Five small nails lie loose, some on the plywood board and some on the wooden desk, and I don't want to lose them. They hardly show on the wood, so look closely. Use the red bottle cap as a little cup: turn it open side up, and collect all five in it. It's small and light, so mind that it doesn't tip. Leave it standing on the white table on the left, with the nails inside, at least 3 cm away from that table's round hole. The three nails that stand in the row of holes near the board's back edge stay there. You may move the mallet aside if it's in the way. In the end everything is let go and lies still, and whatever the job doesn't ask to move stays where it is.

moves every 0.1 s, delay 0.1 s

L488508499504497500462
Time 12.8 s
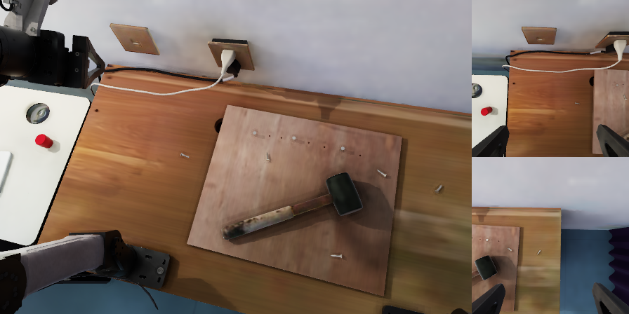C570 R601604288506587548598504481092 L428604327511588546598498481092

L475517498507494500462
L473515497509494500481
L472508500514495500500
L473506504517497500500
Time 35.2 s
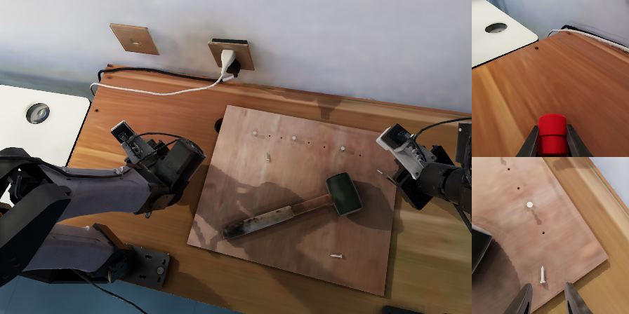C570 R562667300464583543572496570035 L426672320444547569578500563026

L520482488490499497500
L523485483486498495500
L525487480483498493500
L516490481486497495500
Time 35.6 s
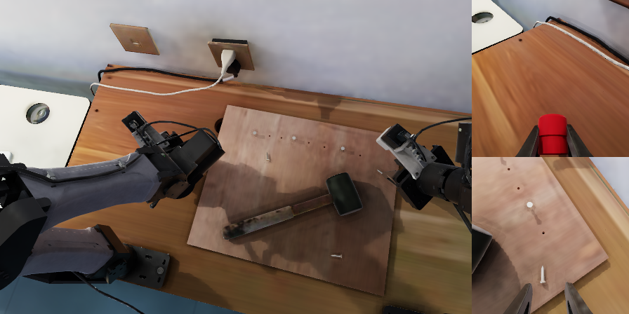C570 R562667300464583543572496570035 L437667320451558565579497562026

L516493480484497496500
L519496479482498496500
L518495483485499497500
L522495484485499495500
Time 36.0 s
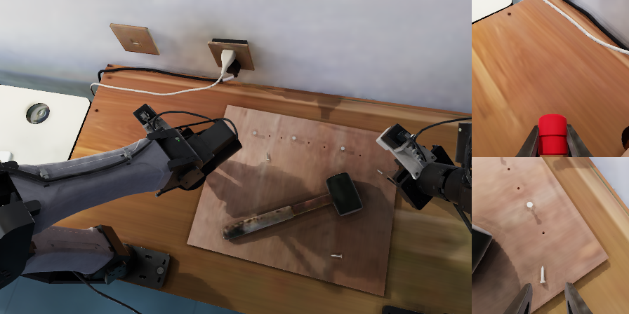C570 R562667300464583543572496570035 L448665317459573554578497563026

L524497482483499495500
L521497484485500496500
L524498484484500495500
L525498482483500494500
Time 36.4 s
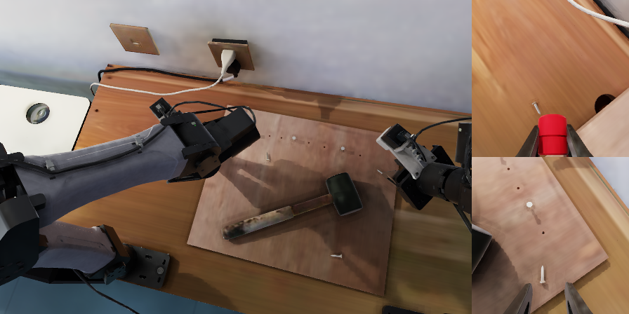C570 R562667300464583543572496570035 L459664314468584543577497564026

L522499485485500496500
L525498484485501494500
L527499483483501493500
L522499485485501495500
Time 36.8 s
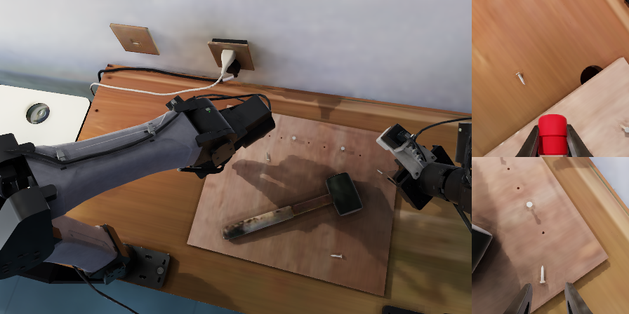C570 R562667300464583543572496570035 L470664311478593530577498564026

L526500485485501494500
L529501482483501493500
L525501484485501494500
L528501484484501493500
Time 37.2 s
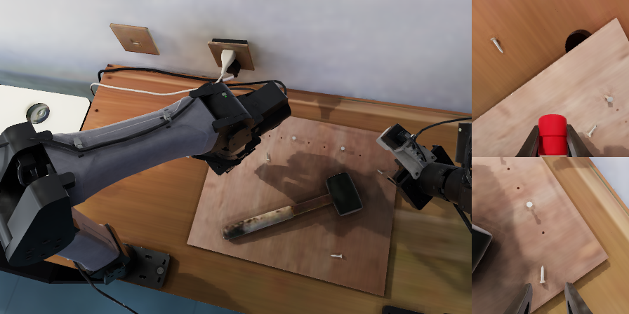C570 R562667300464583543572496570035 L482664308489598515577498564026

L529501482483501492500
L525501484485501494500
L528502483484501493500
L531503482483501492500
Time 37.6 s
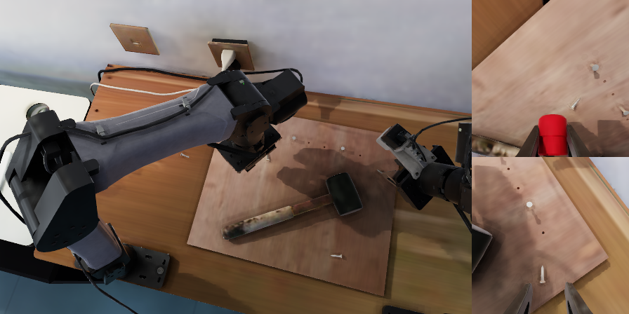C570 R562667300464583543572496570035 L493664305501600501577499564026

L527503484485501493500
R498507498497499500500 L529504483484501492500
R496513497495499500500 L532505483483501491500
R496513497494499500500 L529505485485501492500
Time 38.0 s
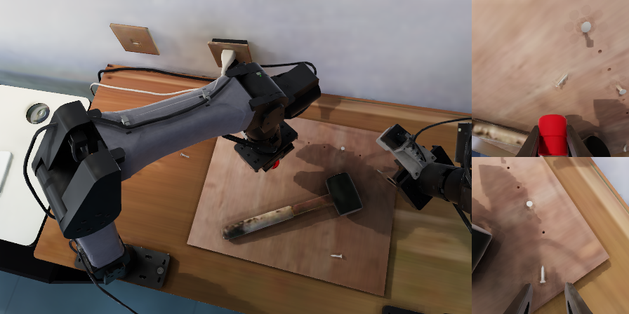C570 R562668300464584541572497570035 L503665302511598487577500564026

R496510498496499500500 L526509485487501493500
R496506500498498500500 L522511487489501494500
R496505501498498500500 L523511490492501493500
R496504502 L522510493494501494500
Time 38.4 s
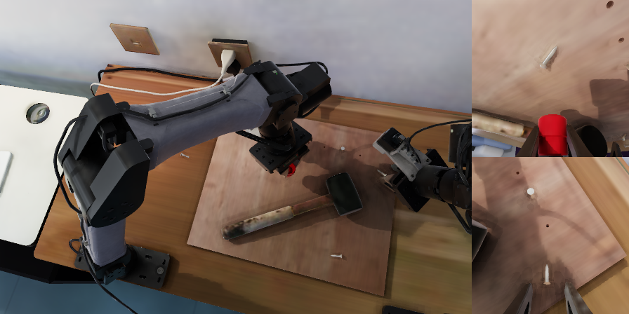C570 R561673298464586536572501570035 L511668299518595473577504564026

R496502503499498500500 L519508495495501494500
R496499504 L515505497497501495500
R497499504 L510507498498501497500
R497500504500499500500 L506508499
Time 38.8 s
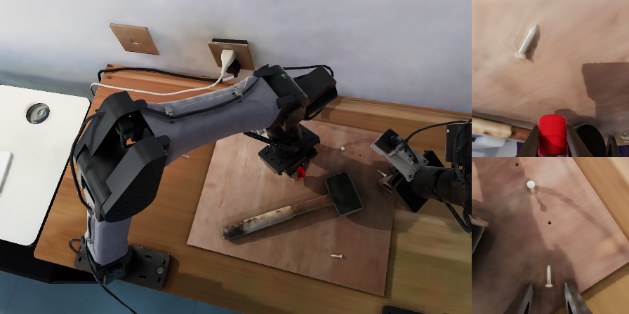C570 R561674298463587534571503570035 L516671297522592468577503564026

R497501503 L504511499
R497501504 L503511499
R497504503499499500500 L502511499
R497506503498499500500 L500512498
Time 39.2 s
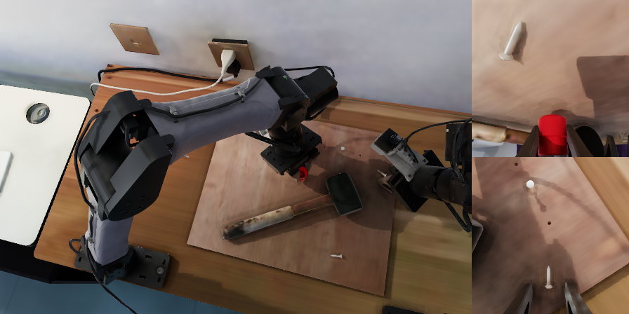C570 R561675298463587533571503570035 L517672297524592468577502564026

R497506502 L499512497
R497506500 L498511496
R498506498 L497510496
R498506498 L497509495
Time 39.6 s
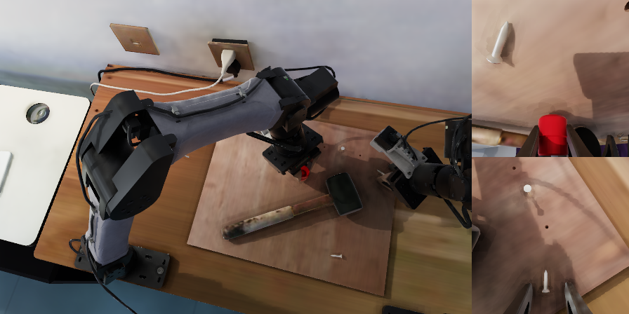C570 R561675299463587533571504570035 L518672298525592469577501564026

R498506498 L496509495
R498506498 L496509495
R498506498 L497506497
R498506497 L498503499
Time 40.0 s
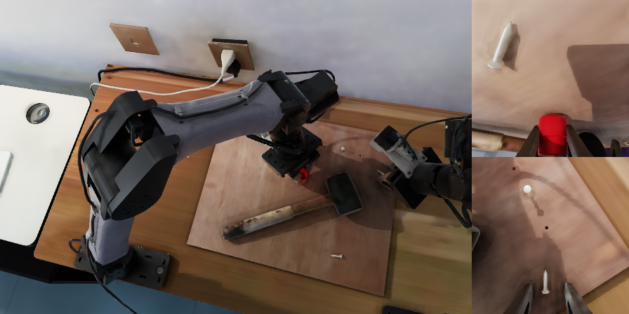C570 R561675299463587533571504570035 L517674297523592468578503563026

R498506497
R498506497
R498506497
R498506497
R498506497
R498506497 L499501500500500500533
R498506497 L499501500500500500533
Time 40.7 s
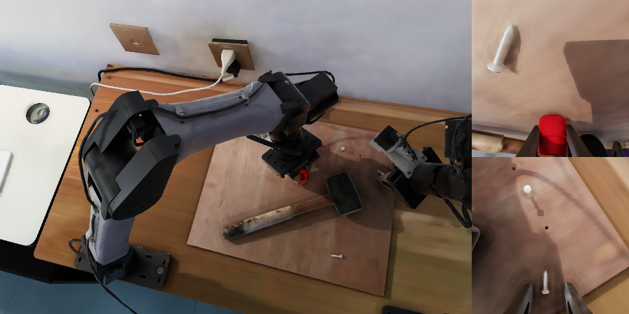C570 R561675299463587533571504570035 L517675297523592468578503563032

R498506497 L500499500501500500519
R498506497 L502497501
R498506497 L502497502
R498506497 L501497501
R498506497 L501497502
R498506497 L501498502
R498506497 L501498502
R498506497 L501498502
R498506497 L501489502502500498500
R498506497 L502480502503500496500
R498506497 L502468502505500493500
R498506497 L502457502506500490500
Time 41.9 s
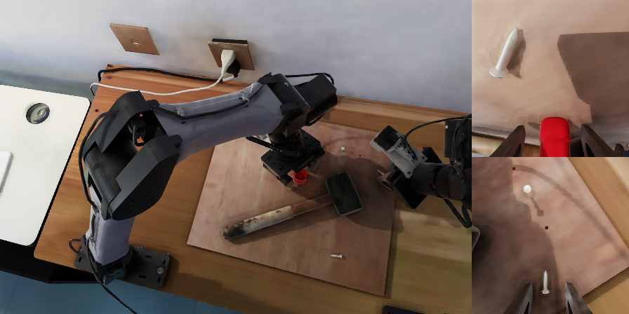C570 R561675299463587533571504570035 L517675296523592468578503563058

R498506497 L495457503507507493500
R498506497 L487467503507515498500
R498506497 L478480504507522503500
R498506497 L474485505507526505500
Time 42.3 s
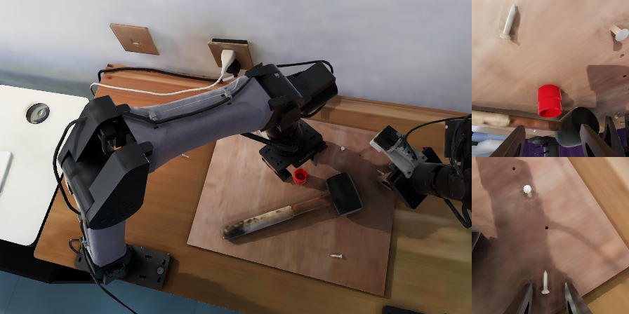C570 R561675299463587533571504570035 L517665297527592471582494557058

R498506497 L470489506507528506500
R498506497 L467492507508528507500
R498506497 L465496509508528507500
R498506497 L465496509508528507500
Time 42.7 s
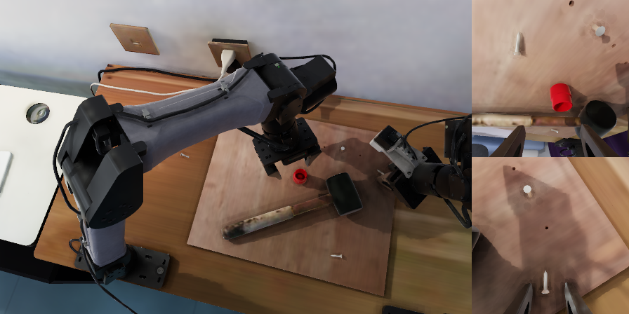C570 R561675299463587533571504570035 L512663298517595473594493535058

R498506497 L466495510509528506476
R498506497 L466494510509529505476
R498506497 L466493510510529504488
R498506497 L463492509510529504500
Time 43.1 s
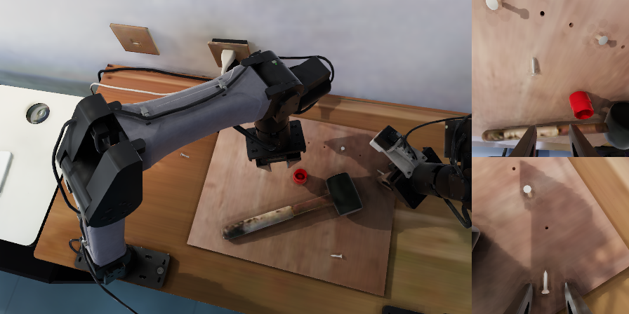C570 R561675299463587533571504570035 L505664300507597478600495508035

R498506497498499500465 L463490508510528503500
R498506497498499500465 L464489509510528502500
R499505498498499499487 L466490510511529501500
R501506498498500498495 L468492512511529500500
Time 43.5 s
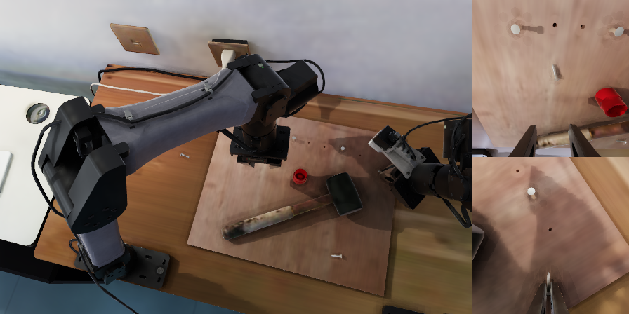C570 R560675299461586533571505571006 L497664301499599484598498482035

R501506498498500498495 L471493514512529498500
R501506497498500498495 L474493516512529496500
R501506497 L475493516512529495500
R501506497 L477493516513529495500
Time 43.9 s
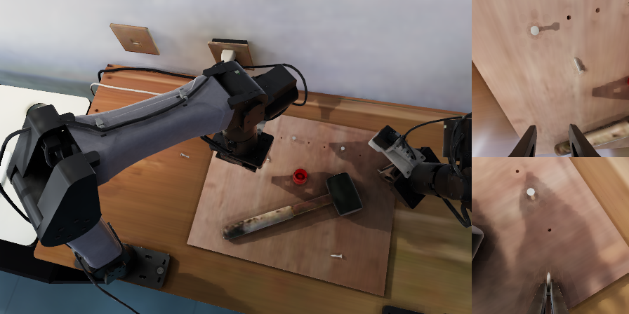C570 R560675299461586533571505571006 L488664302496600492590500457035

R501495498502500498495 L478494516513529494500
R501485498506500498495 L479495516513530494500
R497475497504496496495 L480495517512529493500
R493465497501492494495 L481495517512530492500
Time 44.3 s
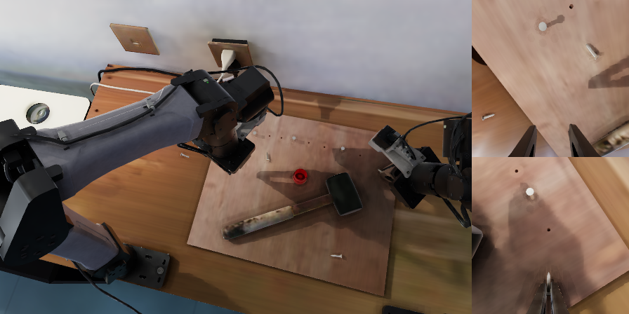C570 R560674300463586534571503571006 L481664304500600500576500435035

R484463496495486491495 L481495517512530492500
R480463496493483489495 L482496515511530491500
R476471490490482487495 L484496514510530490500
R475483483486482486495 L485497513510531490500
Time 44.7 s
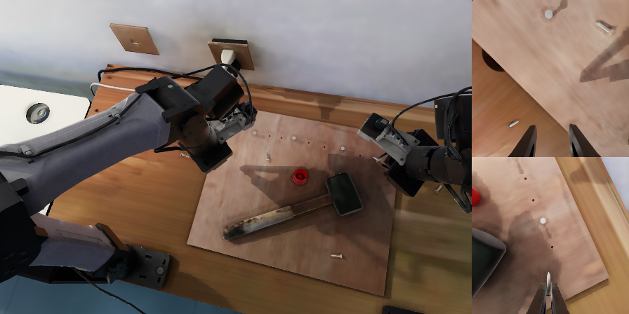C570 R554662303466589531560496580006 L473664307506600506557502418035

R475492480484482484495 L487496512509531488500
R476492481485482483495 L488496510508532488500
R477491482487483482495 L489497510508532487500
R477491483489483482495 L490497508507533486500
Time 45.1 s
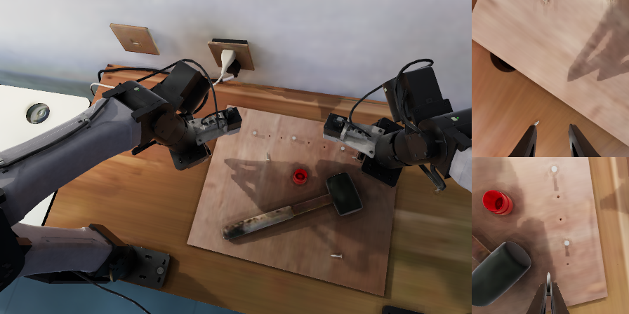C570 R542659302475595515542496591006 L466665309515599508535503406035

R478493484490483481495 L490498507506533486500
R479495485490483480495 L490498506506533486500
R480496486491483480495 L490499505506533485500
R481497486492483479495 L490501503505533485500
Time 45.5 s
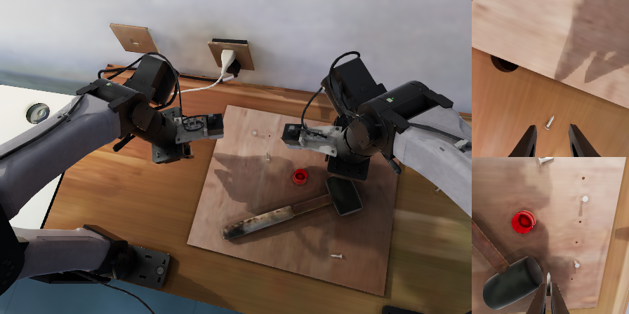C570 R530658302489599506523496597006 L460666312526596505510503401035

R493497485494489484495 L496502501504526488500
R496498486495490485495 L498505499502524489500
R499499487495490485495 L499504498501522490500
R495499491496490485495 L496504499500520490500
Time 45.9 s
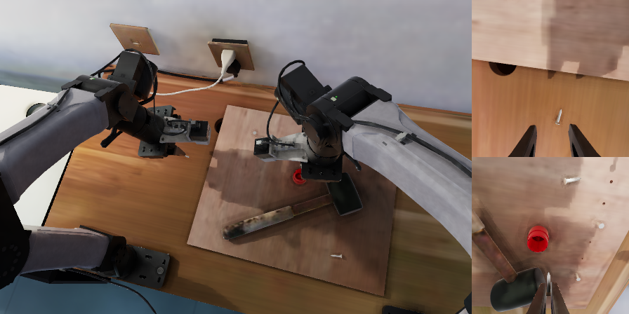C570 R522659300502600503509497600006 L456667313535594501487506401035

R497499490496492488495 L498501499500516491500
R502500489496493489495 L501499498500514491500
R506500491496494490495 L502497499500512492500
R505501492496494490495 L502497499499511492500
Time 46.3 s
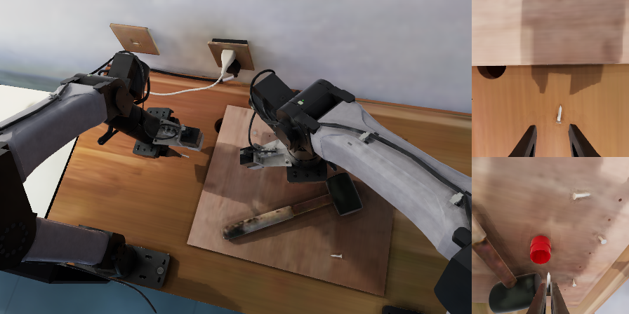C570 R518660300510599503500497600006 L454670313539592496474507404035

R503502491496493491495 L501498498499510493500
R503502491497493491495 L501498497498510493500
R503501491497494491495 L500498497498509493500
R504500493497495491495 L501498497498508493500
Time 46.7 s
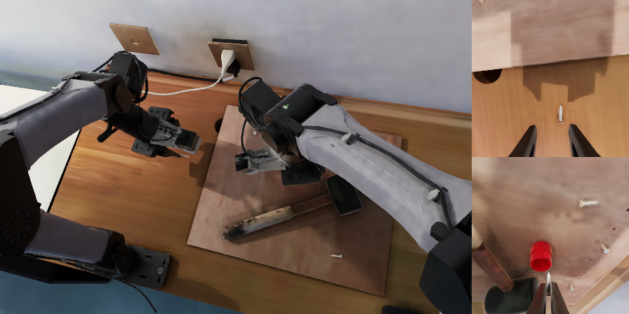C570 R516663300515599504494497600006 L453672313541591493465509407035

R506498493497496493495 L501496497498506494500
R509496492497497494495 L503494496498504495500
R510494492497498495495 L503493497497502495500
R509494491496499495495 L503493496497501495500
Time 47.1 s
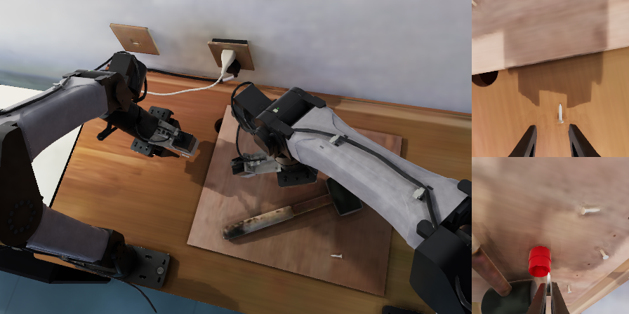C570 R515664300518598505491497600006 L453672313542590492460510409035

R509495491496499495495 L503494496497501495500
R508495492497499496495 L502495496497500496500
R506497494497499497495 L501497497498500498500
R504498496 L501498498
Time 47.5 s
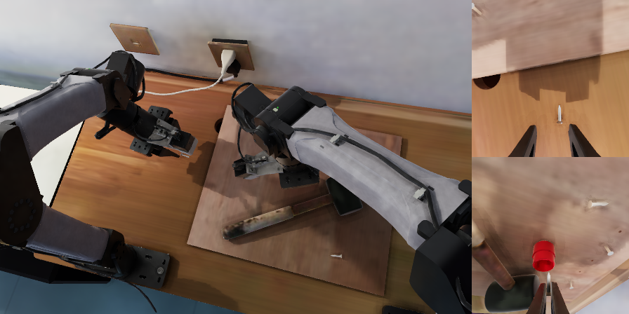C570 R517663299521598503490499600006 L454671313545589490460510409035

R502498498
hold
hold
hold
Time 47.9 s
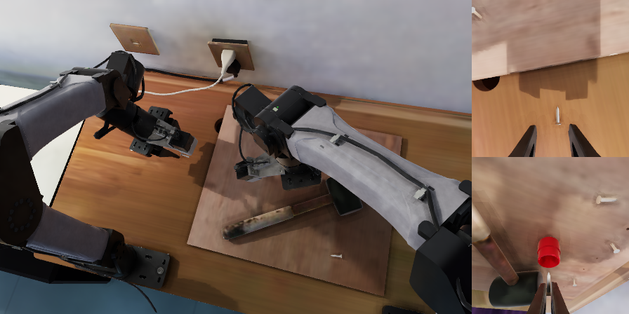C570 R518663297522598501490501599006 L454671312545588489460509409035

hold
R496500502
R493501502501499501495
R494502502
R496504500
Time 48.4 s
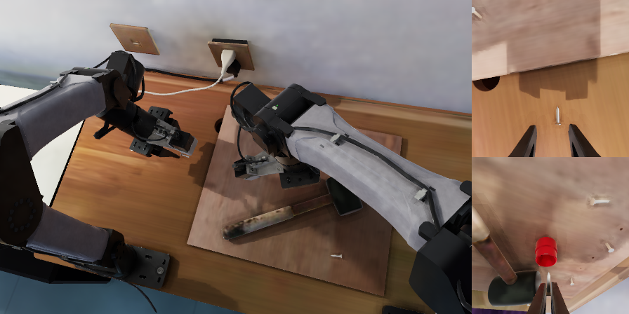C570 R517662298521598502489500599006 L454671312545588489460509409035

R498504500
R498504501
R498504501
R498504501
R498511501499500498495
R498517501497500497495
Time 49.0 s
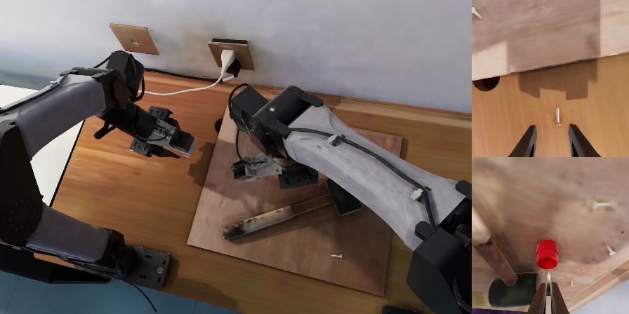C570 R516663298522598502489501599006 L454671312545588489460509409035

R499514501498501498495
R500508501
hold
hold
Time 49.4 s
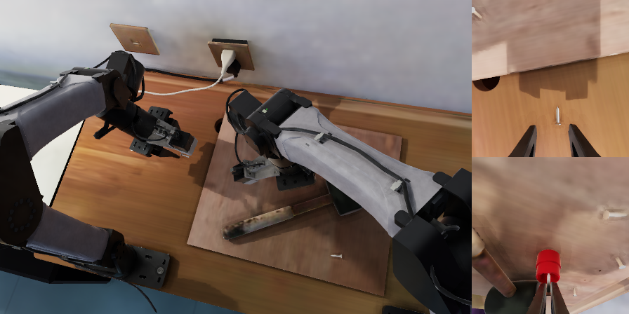C570 R516667298525597499489504599006 L454671312545588489460509409035

R500499501501501501514
R500499501501501501509
R500499501501501501506
hold
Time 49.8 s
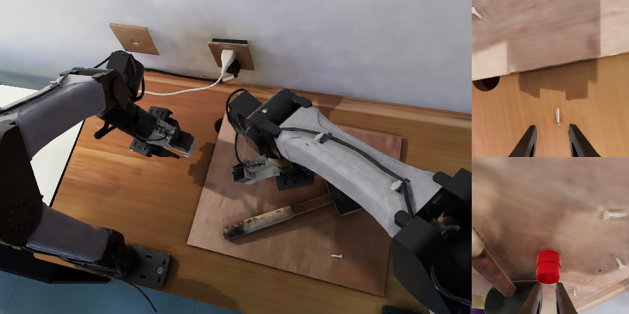C570 R516667298525597499489504599016 L454671312545588489460509409035

hold
hold
hold
R500490501503500502500
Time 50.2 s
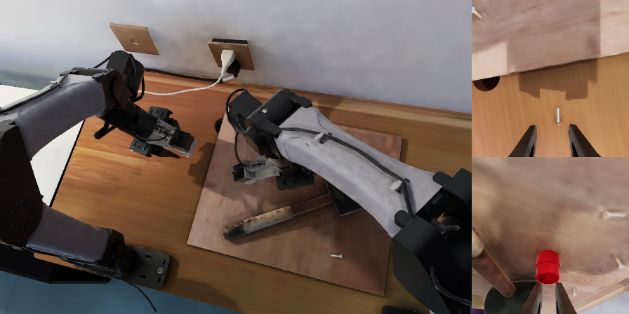C570 R516667298524597499489504599016 L454671312545588489460509409035

R500481501504500504500
R500478500503505510519
R499476500502510516519
R497479499501514521510
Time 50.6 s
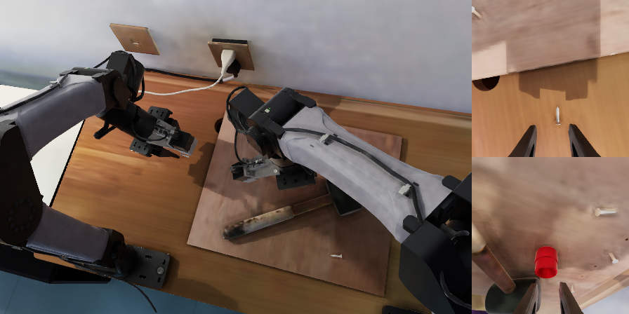C570 R516664298521598501490501599029 L454671312545588489460509409035

R496482501500517524500
R492485501500517525500
R487484502500517526500
R484484503502518526500
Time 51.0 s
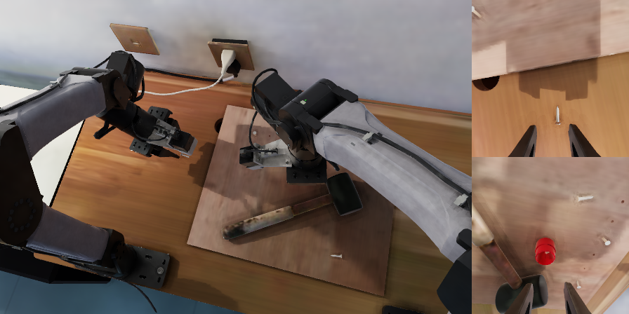C570 R517660298504600501505499600034 L454671312545589489460509409035

R482483505503519527500
R481483507504519526500
R479482510505520526500
R477483513507521525500
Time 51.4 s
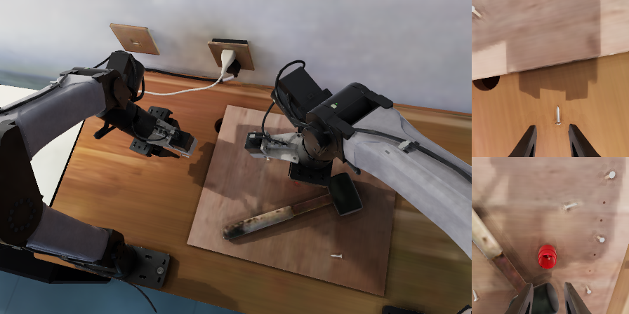C570 R516657298485599503523500597034 L454671312545589489460509409035

R477484514507521525500
R477486516509522524500
R476486519510523523500
R476487521511524522500
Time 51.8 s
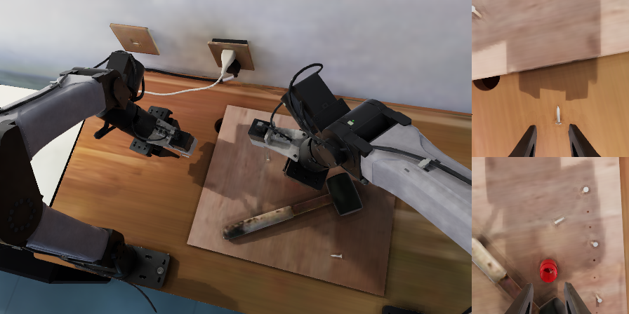C570 R513656300471595513543501590034 L454671312545589489460509409035

R474487523512524521500
R475489523512525519500
R475490522513526517500
R477491522513527515500
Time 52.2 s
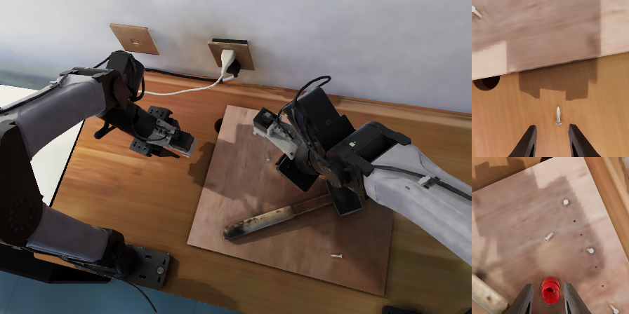C570 R509658303464589526563503577034 L454671312545589489460509409035

R480491523514528513500
R482492524513529512500
R485496523511530510500
R488502521508531508500
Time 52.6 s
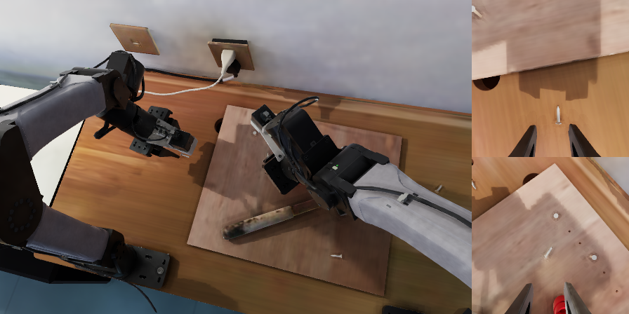C570 R505659306466584542580503560034 L454671312545589489460509409035

R491511518505531505500
R494510516504524504500
R493505516504522504500
R492498518505520505500
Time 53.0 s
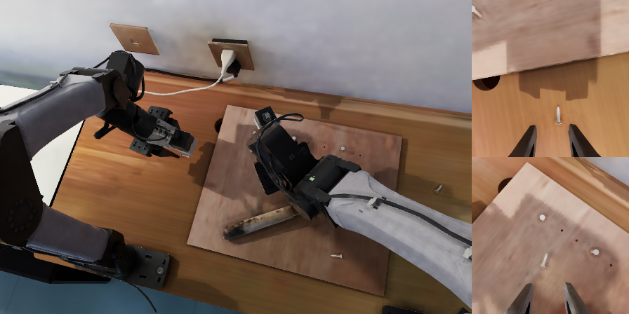C570 R505665307477584549593503538034 L454671312545589489460509409034

R490498517504519504500
R492499513503514503500
R495502509501513502500
R497504506499514501500
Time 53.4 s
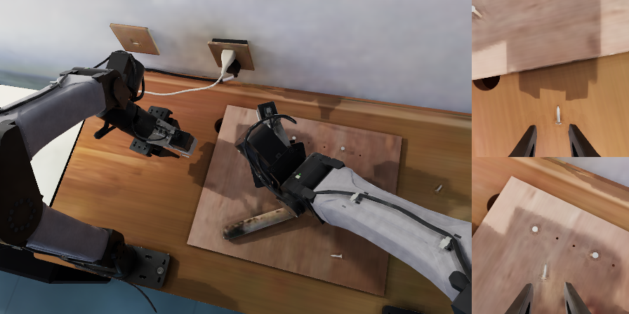C570 R504665309483583554597505523034 L454671312545589489460509409034

R497506506498515500500
R497508505497514500500
R498506504498510500500
R500503503499506499500
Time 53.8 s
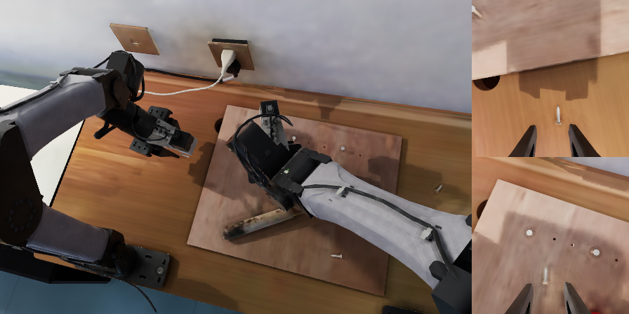C570 R503667310489584553599507510034 L454671312545589489460509409034

R499501503501504499500
R497500504
R497500505
R496499504
